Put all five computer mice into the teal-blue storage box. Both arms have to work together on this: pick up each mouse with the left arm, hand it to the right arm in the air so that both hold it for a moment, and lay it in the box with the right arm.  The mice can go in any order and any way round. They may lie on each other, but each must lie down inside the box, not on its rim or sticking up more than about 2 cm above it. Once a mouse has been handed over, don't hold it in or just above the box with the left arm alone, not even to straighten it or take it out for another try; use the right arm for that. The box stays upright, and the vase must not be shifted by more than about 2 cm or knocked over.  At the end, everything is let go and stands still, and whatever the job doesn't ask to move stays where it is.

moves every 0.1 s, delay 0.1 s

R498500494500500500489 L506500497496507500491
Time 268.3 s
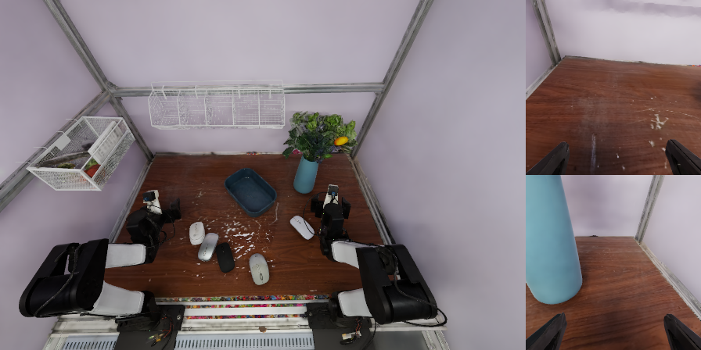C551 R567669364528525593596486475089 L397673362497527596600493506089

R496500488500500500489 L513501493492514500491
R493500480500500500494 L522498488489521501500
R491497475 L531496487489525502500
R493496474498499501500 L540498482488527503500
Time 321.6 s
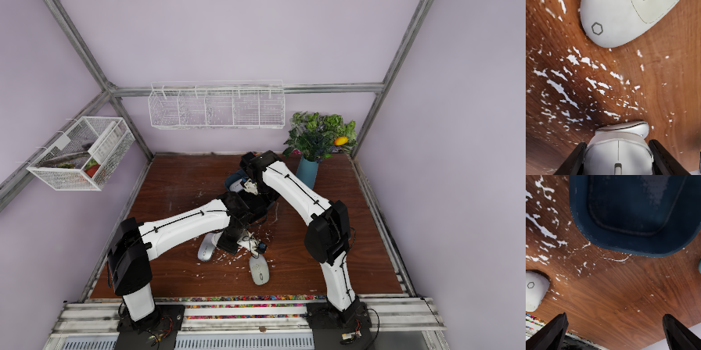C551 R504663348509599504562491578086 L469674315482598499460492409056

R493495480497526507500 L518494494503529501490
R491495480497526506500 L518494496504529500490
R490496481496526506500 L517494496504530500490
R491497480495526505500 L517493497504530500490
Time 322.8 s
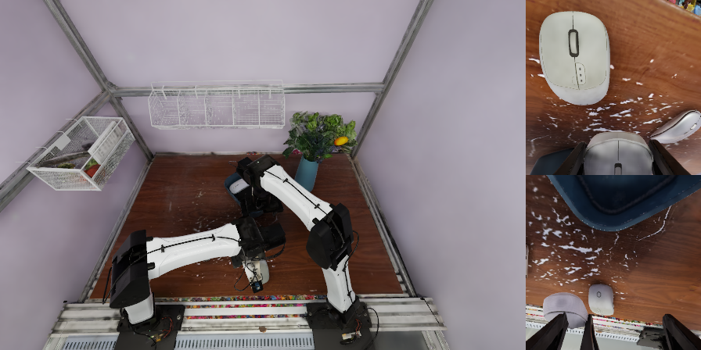C551 R495663337496600492598506518086 L481677308487597518405493469056

R489496480498510500500 L509485501504523495490
R489496481499507500500 L507487501504515496490
R490496482500505500500 L506487502503508496490
R492496483500504500500 L504487501503505496490
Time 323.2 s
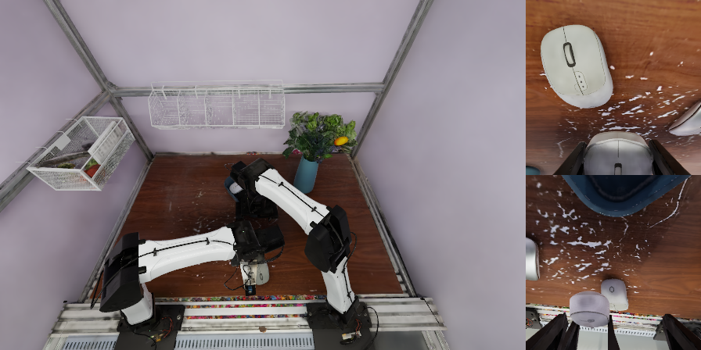C551 R491663333495599490599506510086 L483676308492597521401495487056

R492496485 L503487501502504497490
R493496487500502499500 L502487500502503497490
R493497488 L501488500502502497490
R493497489 L501491500502501498490
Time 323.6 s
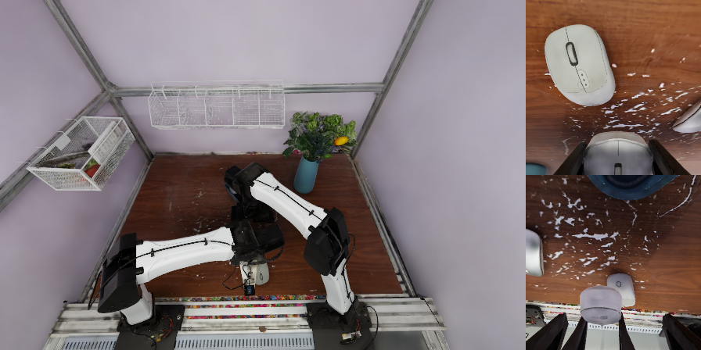C551 R488662328495599489599506508086 L483675308494597523400496491056

R494497489 L501496501
R495497491
R497497493
R497497494
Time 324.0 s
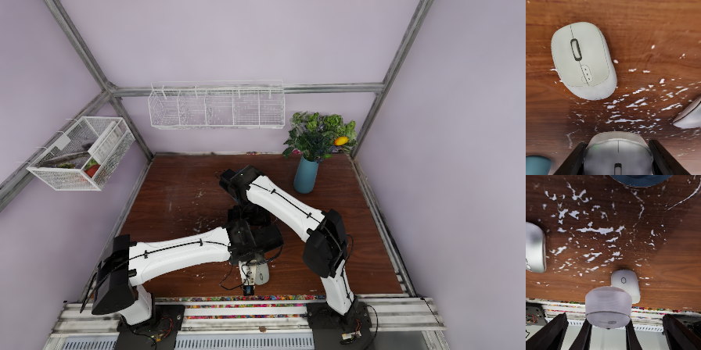C551 R486662325496599489599505509086 L483673308496597524400498492056

R496497493
R495497493
R495497493
R497497495
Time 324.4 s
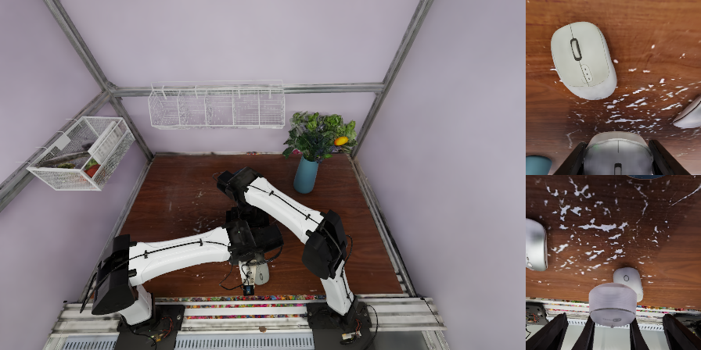C551 R484662324496599489600505508086 L483673308496597524400498492056

R498497497
R499497498
R500497498
R500498498
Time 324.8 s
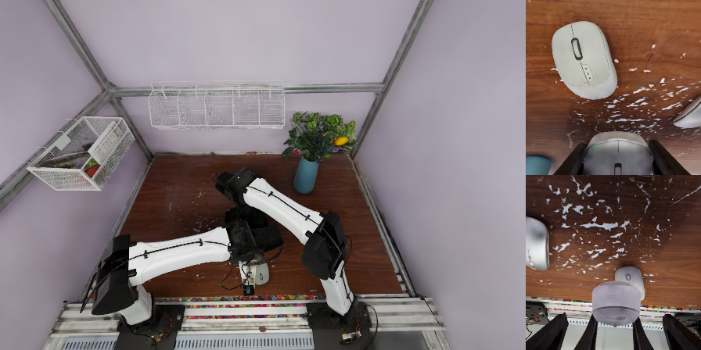C551 R483662323496599489600505508086 L484672308497597525400498492056

R500498498
R500498498
R501498499
R501498499
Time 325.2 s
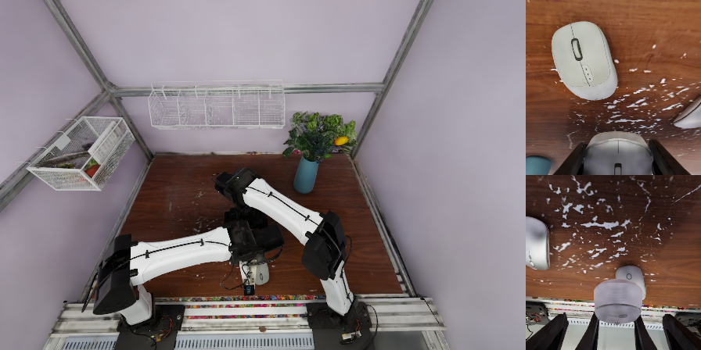C551 R483662323496599489600505507086 L484673308496597524400498492056

R501498500
R501498500
hold
hold
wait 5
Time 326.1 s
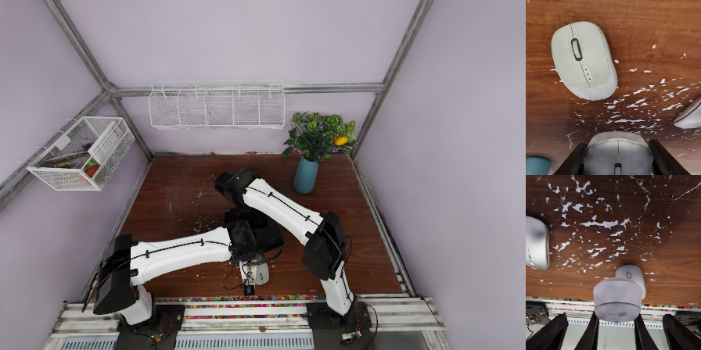C551 R483662322496599489600505507086 L484673308496597524400498492056

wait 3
R500510499499500499500
R501519498498501497500
R501527496498501496500
R501532496497501495500
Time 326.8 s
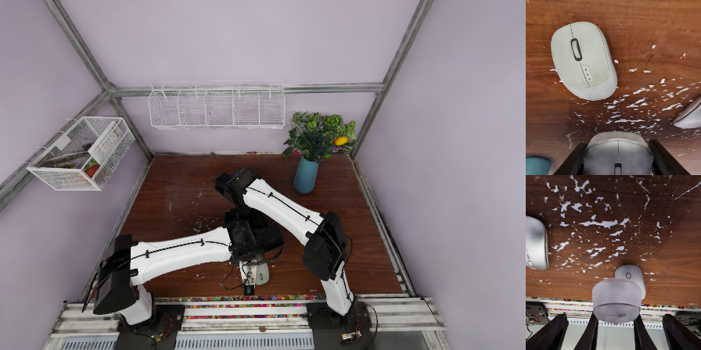C551 R483662322496599489600505507086 L484673308496597524400498492056

R499529498499501497500
R498526500
R499521501500501499481
R499515502500501499481
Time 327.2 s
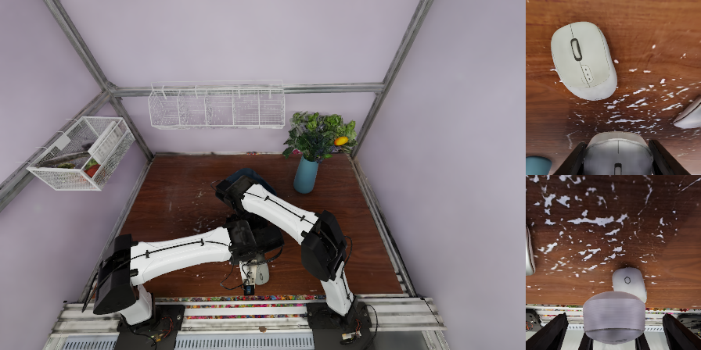C551 R484669320499599487600501506082 L484673308496597524400498492056

R499510502500501499490
R500509501
R500509501
R500509501
R501509501500500499468
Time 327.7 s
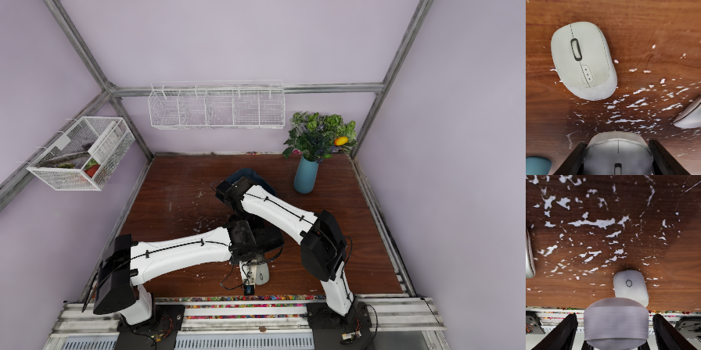C551 R484670321499599487600502506068 L484673308496597524400498492056

R501508500499500498468
R501506500499500499478
R501505501500500498478 L501498501
R501505501500500499478 L501498501
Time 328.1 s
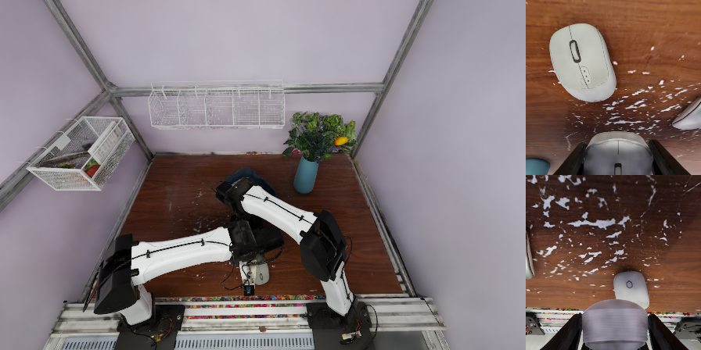C551 R484671321499599487600502506058 L483673308495597524400497491056

R501505501 L501498501
R501505501
R501504501 L500498501
R501504501 L500498502
R501504501 L500498502501501499524
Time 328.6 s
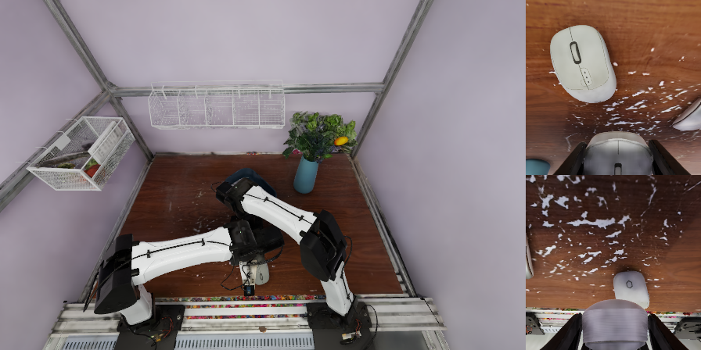C551 R484671320499599487600502506058 L483673307495597523400497491056

R501504501 L500498502501501499524
R500503501 L500498501501501499518
R499498501 L500499498
R499496501 L500499497
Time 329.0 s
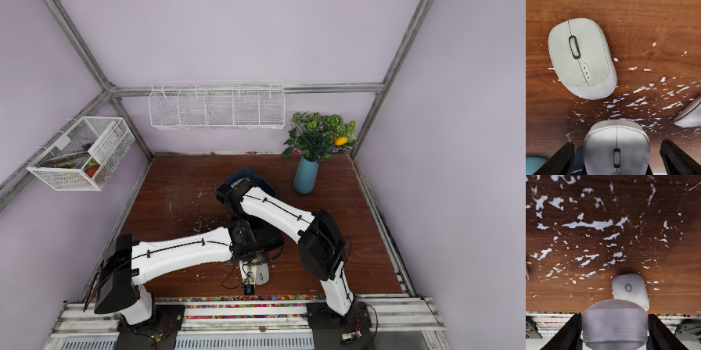C551 R484673321500599487600501506058 L484673309495597525400497492079

R499496500 L500499497
R499496512 L500492490
R498496524 L500485484
R499494537501500501490 L489481487498497500500
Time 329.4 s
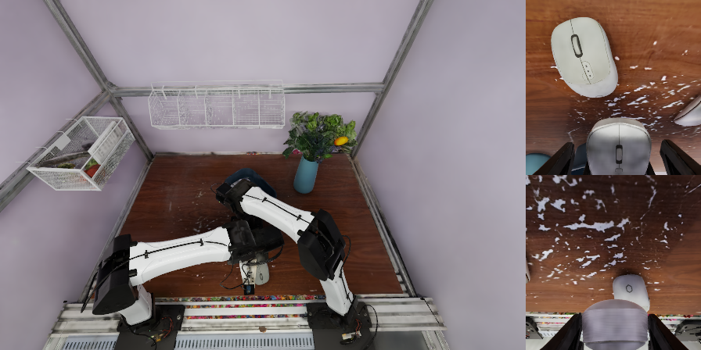C551 R483673322499599487600501505058 L484672308496597526400498493079

R503494544502499502490 L478479492497493500500
R507494533 L476485497497492501500
R508492524502491500490 L468496506496488501500
R508491518503484500490 L463507512494484502500
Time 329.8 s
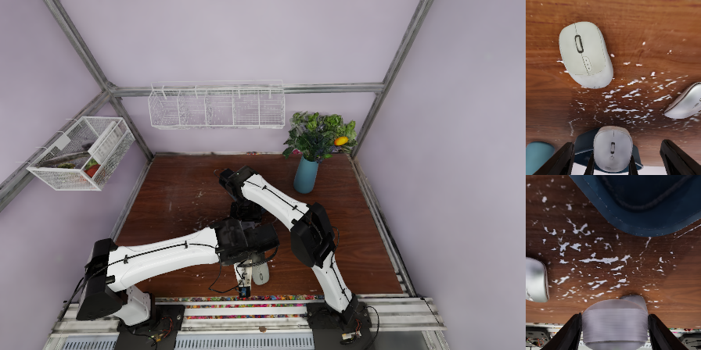C551 R482672334496599490600504503058 L481665306499596527400501491079

R505492514503483500490 L464511512494484502500
R506493517504479500490 L466510514494482501500
R507493521505476499490 L466510514493481499500
R507495517504481499490 L475509508494486499500
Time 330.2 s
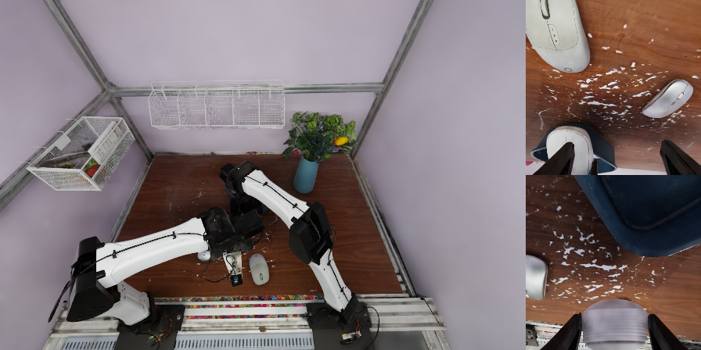C551 R482670340496600494598505519058 L469666313494597523404500473079

R507495518506479499490 L475509509494484498500
R507496518507476498490 L477509509494482497500
R506495522507473498490 L474511511494479497500
R505496526507471497490 L472511514494476497500
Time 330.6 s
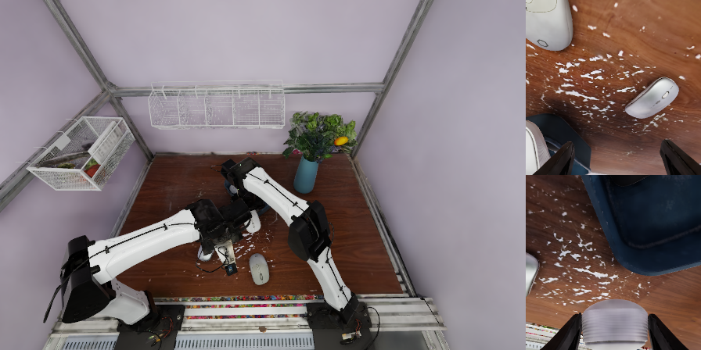C551 R484669345498600499592502538058 L460667318492598518410501457079

R505498526507470496490 L476512511495476496500
R506499523506470495490 L479512509495476495500
R506499519505470495490 L482513507495476494500
R505498519505470495490 L484512507495476494500
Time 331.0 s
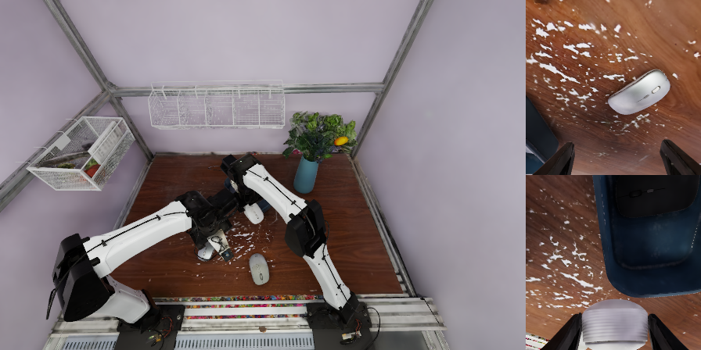C551 R484669352500600506581497559058 L452669323491599514421501439079

R505498519506469495490 L487513506495476494500
R505499519506469496490 L489513505496476494500
R504499519505469496490 L491515503496475494500
R503500519505470496490 L492516503496475494500
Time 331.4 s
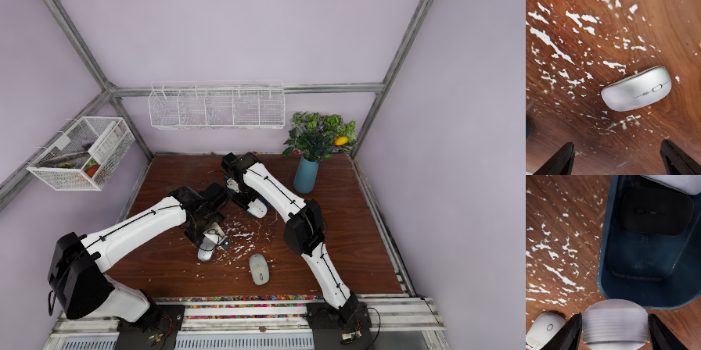C551 R485669356502599510561491579058 L446671326493599511437504422079

R502500519504470496490 L494516502496474493500
R501500519504469497490 L496517502497474493500
R500499519503469497490 L499517500497474493500
R501499517502469497490 L501517500497474493500
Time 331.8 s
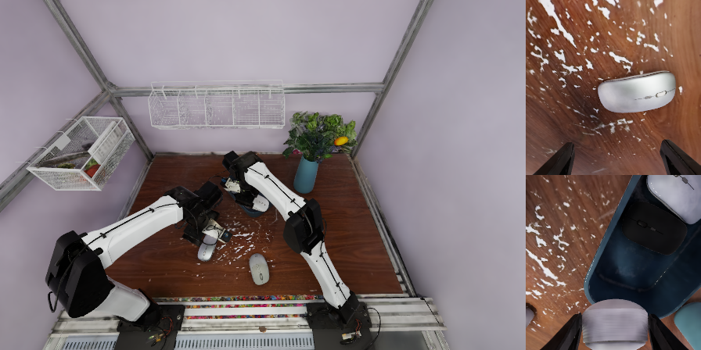C551 R485669360503599513537487592058 L443675328495600508458505409079

R500500517502469497490 L503513499498458492500
R501500514501469497490 L503509499498442492500
R500500513501469498490 L503507498498429492500
R500499512501468499490 L503505498498421492500
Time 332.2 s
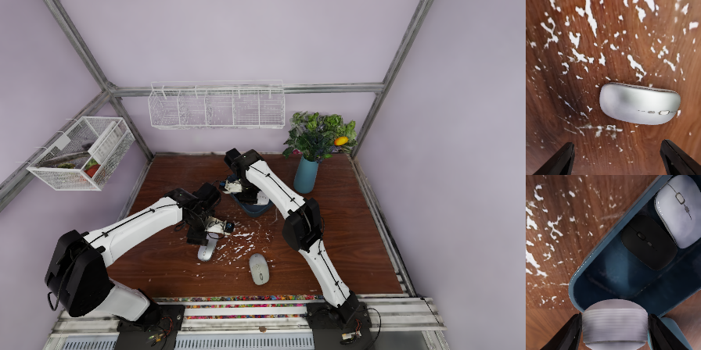C551 R485670365502599515506485599058 L442678328498600507499507400079

R500499511501468500490 L502505498497417492500
R499500511500468501490 L502505497497416492500
R497500510500468503490 L501505497497415492500
R496501509500468504490 L501505498497415492500
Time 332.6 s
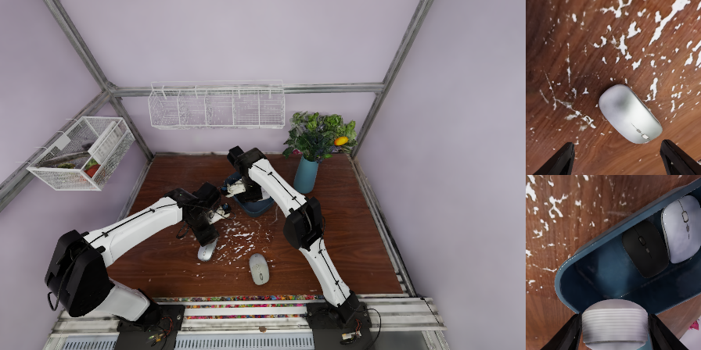C551 R487670368500599516477485596058 L443678328499600507568506427079

R495501508500470504490 L501508498498437494500
R495500505499472504490 L500511498498460497500
R495498504499476504490 L499513498498479498500
R495498503499483504490 L500513499498488499500
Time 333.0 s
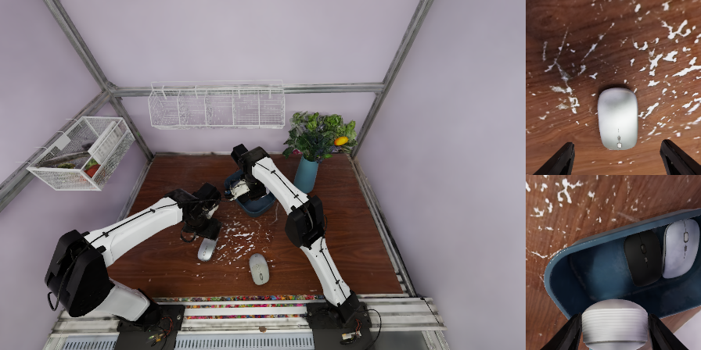C551 R487670370496599514453485587058 L443678328500600507597501475079

R495498502499489504490 L500513499498493499500
R495499502499493504490 L500511500499495500500
R495499501499495504490 L499510499498496500500
R495499502499497504490 L499509499498497500500
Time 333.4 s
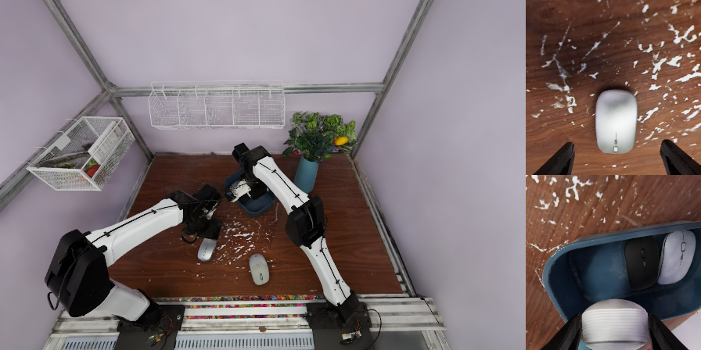C551 R486670370494599514445485582058 L443680328501600507598500480079

R496499502500497504490 L499508499498498500500
R497499502500498503490 L499508499498498501500
L498508498498498501500
L498508498498498501500
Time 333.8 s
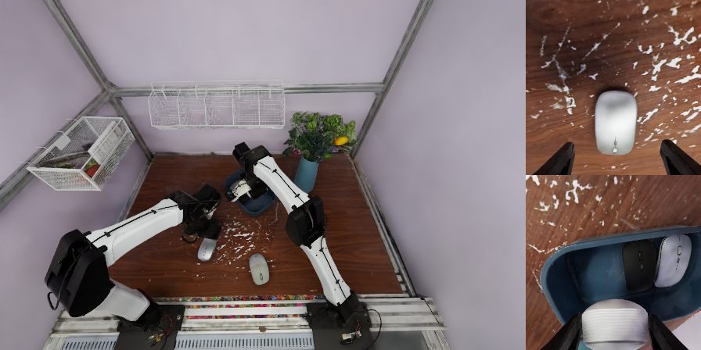C551 R485670371491599513443484581058 L444680328501600508598500481079

L499507499
L499505500
L500503500
hold
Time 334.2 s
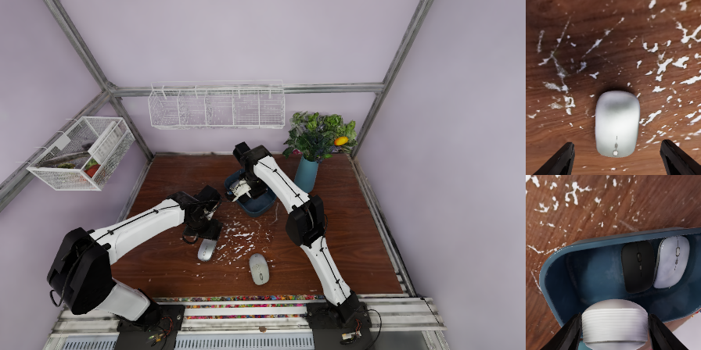C551 R485670371490599513443484581058 L443682328500600506598501483079

hold
hold
R500498500
R500498500
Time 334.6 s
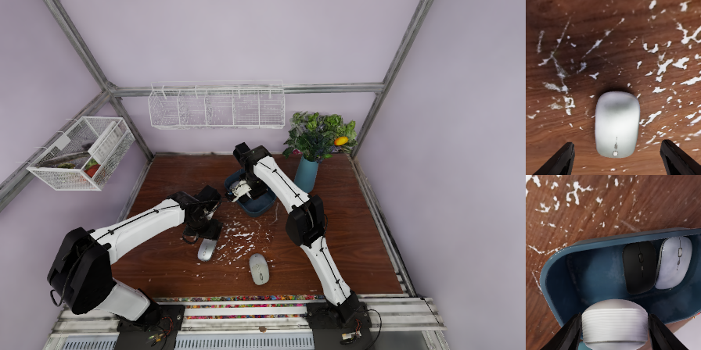C551 R485671371491599512443485581058 L443682328500600506599501483079

R500498500
R501509500499499499490 L501508501498501500500
R502521500497497498490 L501517502496502501500
R502535500494496496490 L501524503494503501500
R502542501492495495490 L501526504494504501500
R501536502493496496490 L502517504496504500500
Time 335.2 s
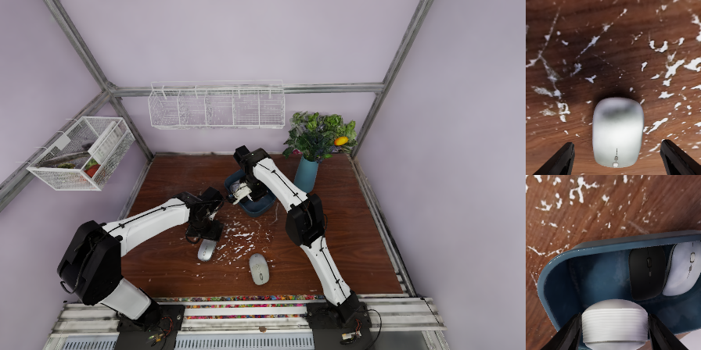C551 R486675370492599510442487580058 L443686328499600502599501483079

R500536502494496496490 L502514503499503499500
R499530501495496497490 L502513502500503499500
R498523502497496498490 L501513501
R498522502498497499490 L501512502
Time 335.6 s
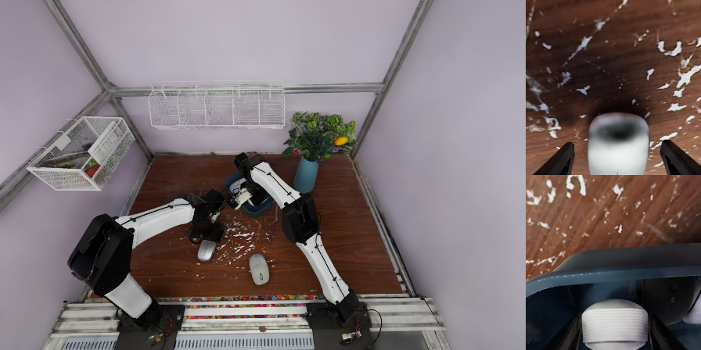C551 R486686370497600503438496579058 L443692328499600498598501481079

R498517501 L501508502
R499514500498499499490 L501505503
R500511499497499499490 L501503502501501499485
R500510499497499499490 L500502501500501500485
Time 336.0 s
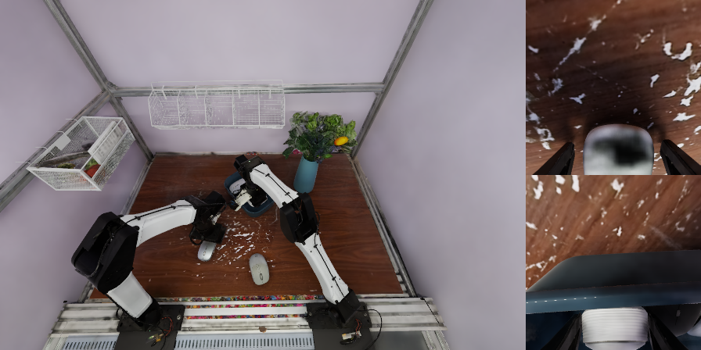C551 R486690371497600503437496578058 L443695328499600498598501481079

R500509499497499499490 L500501500500501500492
R501507498497499499490
R501507497497500499490
R501507497497500499490
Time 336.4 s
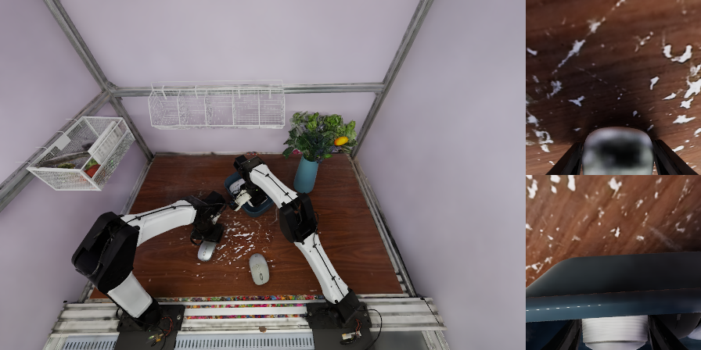C551 R485691371497600502437496577058 L444696329499600499598501481065

R501507497497500499514 L500500500500501500471
R501507497497500499508 L500500500500501500471
R501506497498500499506 L500501500500501500482
R501504498 L500500500500501500482
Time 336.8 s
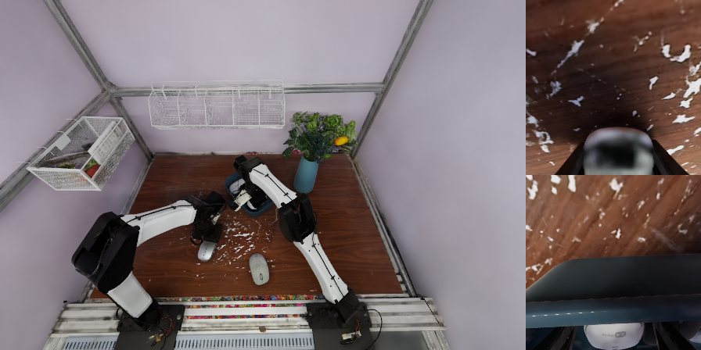C551 R485691371498600501437498577068 L444696329499600499598500480055

R502504498 L500500500500500500482
R502504497
R502504498
R502491498502500501500 L499491500
R502477498505500503500 L499482500
